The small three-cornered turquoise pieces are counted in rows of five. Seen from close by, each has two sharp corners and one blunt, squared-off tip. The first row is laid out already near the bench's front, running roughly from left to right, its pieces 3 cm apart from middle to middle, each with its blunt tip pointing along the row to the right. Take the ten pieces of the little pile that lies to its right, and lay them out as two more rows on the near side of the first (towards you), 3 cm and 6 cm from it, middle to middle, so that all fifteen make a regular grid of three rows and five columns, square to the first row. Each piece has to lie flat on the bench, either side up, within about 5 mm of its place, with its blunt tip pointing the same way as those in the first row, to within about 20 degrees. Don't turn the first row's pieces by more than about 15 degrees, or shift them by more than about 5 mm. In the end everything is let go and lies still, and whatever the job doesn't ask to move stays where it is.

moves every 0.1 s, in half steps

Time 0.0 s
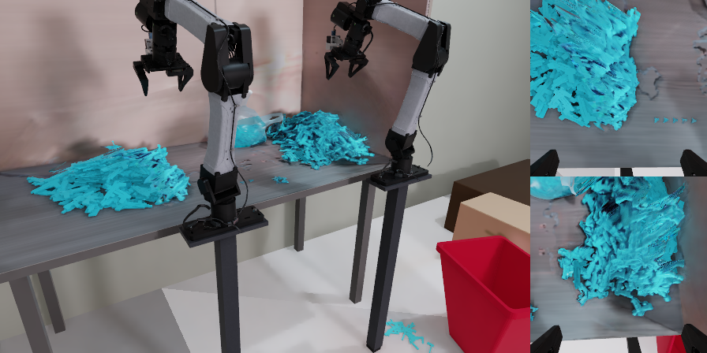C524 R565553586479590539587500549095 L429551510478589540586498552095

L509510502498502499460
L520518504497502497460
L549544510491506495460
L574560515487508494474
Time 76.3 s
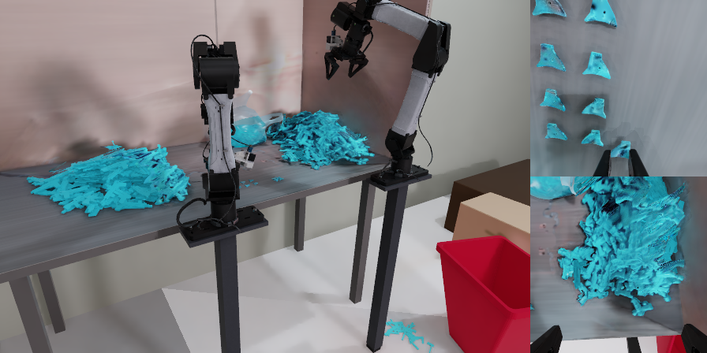C524 R565553586479590539587500549095 L469625507501600504562503422015

hold
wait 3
L501506496497498500500
L499512492493498499500
L501514490490498499500
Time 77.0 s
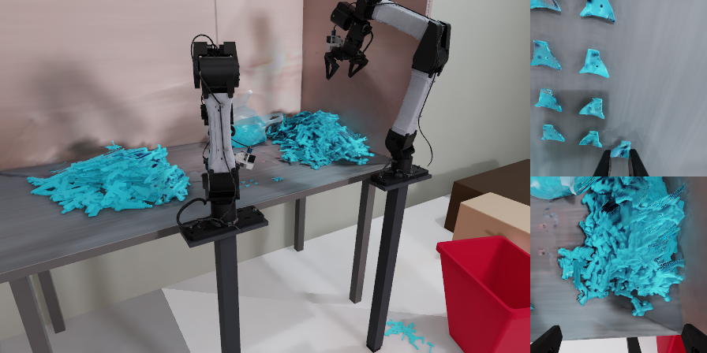C524 R565553586479590539587500549095 L469626506501600502562501421015

L501512490491498498500
L501506496
L501502498
hold
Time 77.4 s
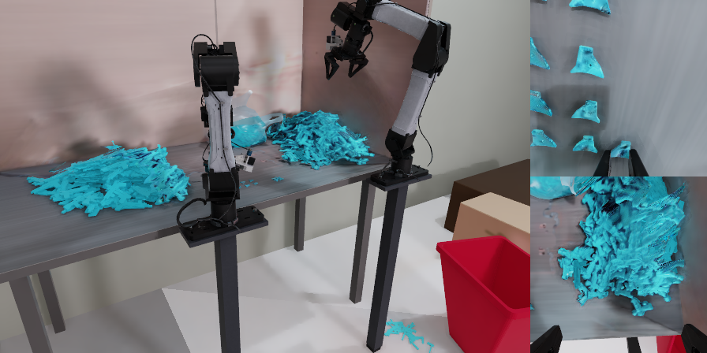C524 R565553586479590539587500549095 L469627506501600500562499422015

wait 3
L501500498498500499507
L501500498498500499507
L503500500500500500505
hold
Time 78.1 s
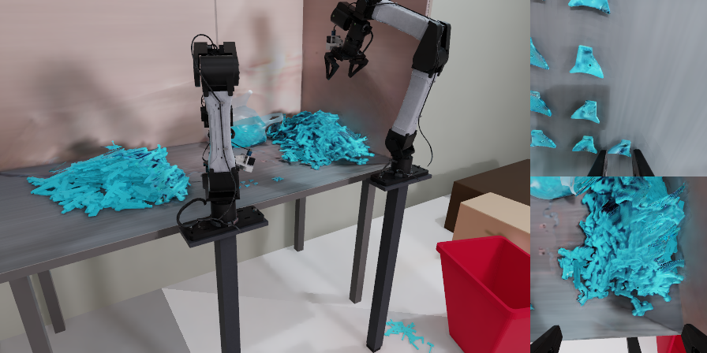C524 R565553586479590539587500549095 L469628506501600500562499422021

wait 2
L498482512510500501500
L498464524521500503500
L502448525521500503500
L507442522517500501500
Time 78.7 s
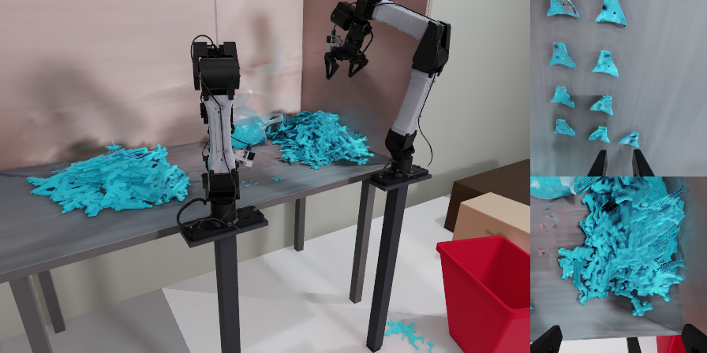C524 R565553586479590539587500549095 L469623508500600507562506422022

L530444526505498497500
L551440539500500494500
L584456561494498492500
L604478573488496490500
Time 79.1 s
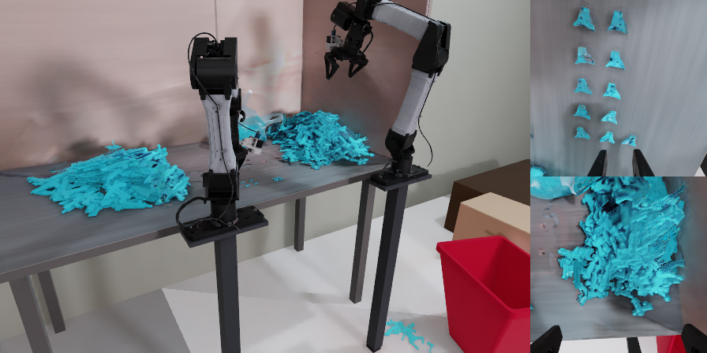C524 R565553586479590539587500549095 L477616515501600507560505420022

L618498580483492489500
L620502587486488488500
L616500589491488489500
L615500587492488491500
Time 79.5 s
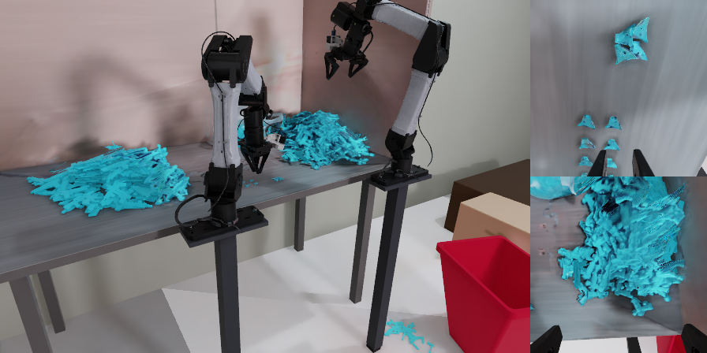C524 R565553586479590539587500549095 L496618529505600499560496420022

L595502571494490492500
L576506552494490495500
L545516525493492496500
L525524511494494498500
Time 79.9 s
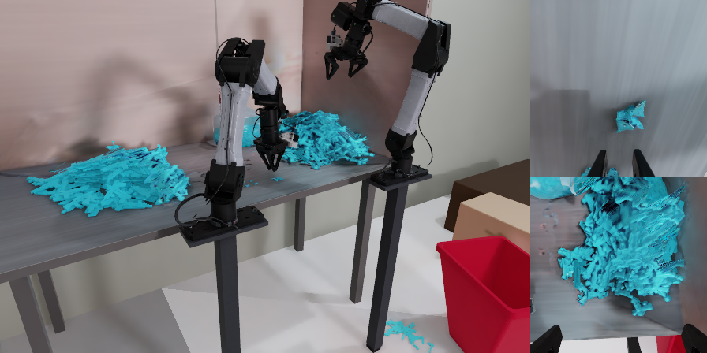C524 R565553586479590539587500549095 L507621537507600496563492422022

L513528503
L512526505
L510520503
L509514502
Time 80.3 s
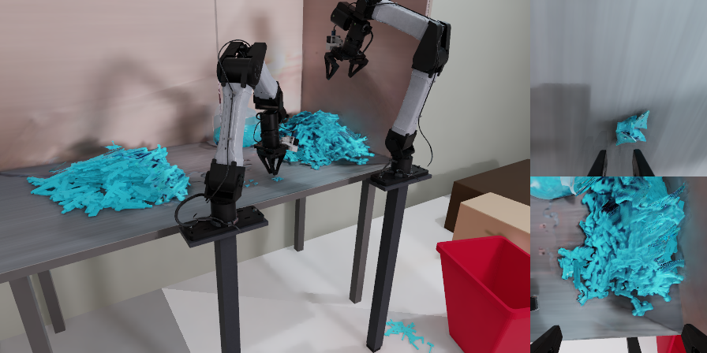C524 R565553586479590539587500549095 L507624537507600495564492423022

L509508502
L510506501
L508506499
L508506499
L507506498
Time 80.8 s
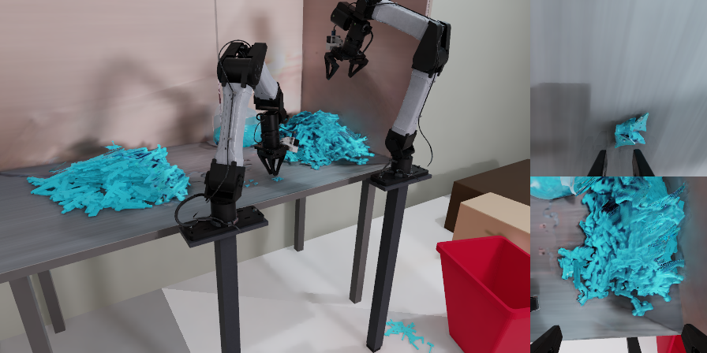C524 R565553586479590539587500549095 L508625537508600495564491424022

L506504500
hold
hold
hold
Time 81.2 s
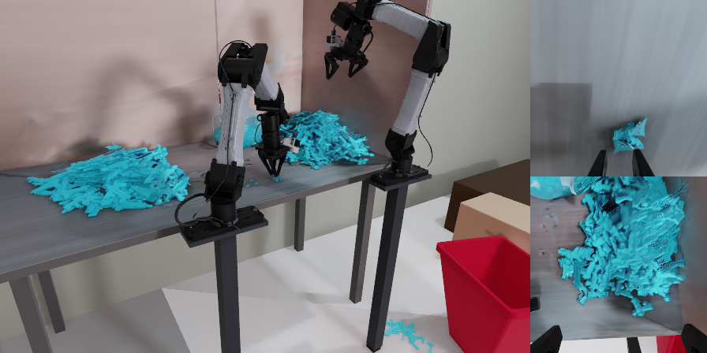C524 R565553586479590539587500549095 L508625537508600495564491423022

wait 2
L500506497496500502500
L502514494495500503500
L501518493493500502500
L500514494495500503500
L498506499
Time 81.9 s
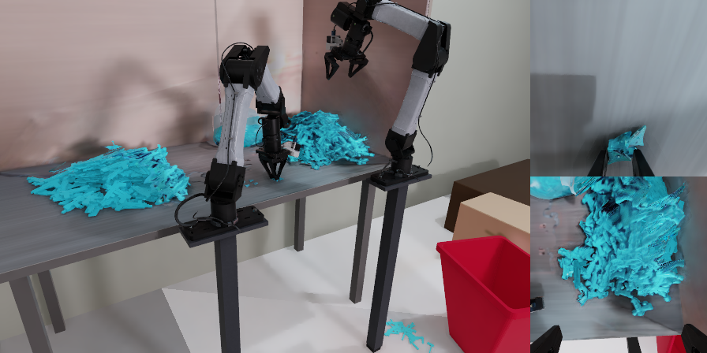C524 R565553586479590539587500549095 L508628536507599492564489424022

L497502500
hold
hold
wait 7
L497502500499500502491
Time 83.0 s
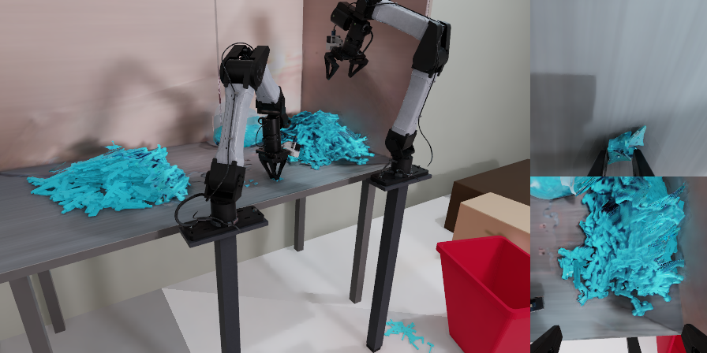C524 R565553586479590539587500549095 L508628536507599492564489424020

L497502500499500502491
L498502499500500500494
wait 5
L502484504505500497500
L505466510510500495500
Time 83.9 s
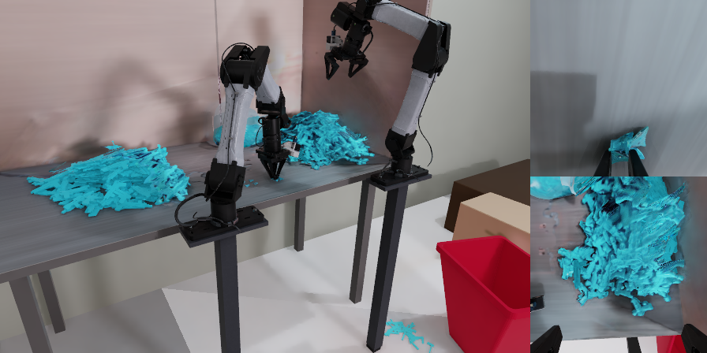C524 R565553586479590539587500549095 L508628537506599492564490424015

L502454507512502495500
L497444503512504495500
L475432486517514496500
L452426470520522498500
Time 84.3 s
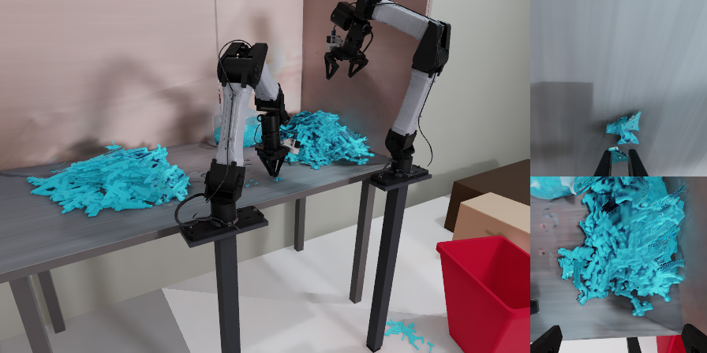C524 R565553586479590539587500549095 L507624534507600494562491422015

L417438443524538502500
L391450433529548506500
L379468429531556510500
L380478437534562513500
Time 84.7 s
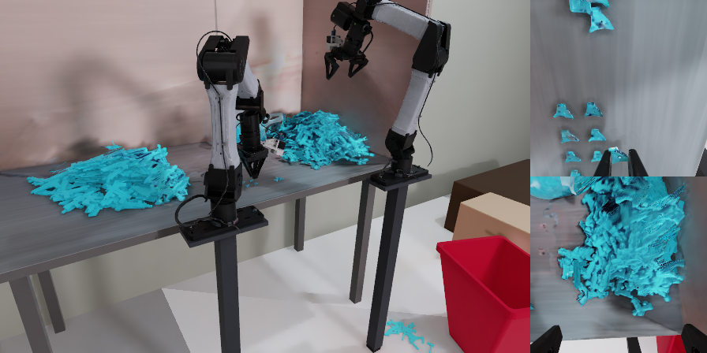C524 R565553586479590539587500549095 L490620518505600500547498412015

L404490458531558513500
L423498473527552515500
L457510492515540510500
L476520500505528507500
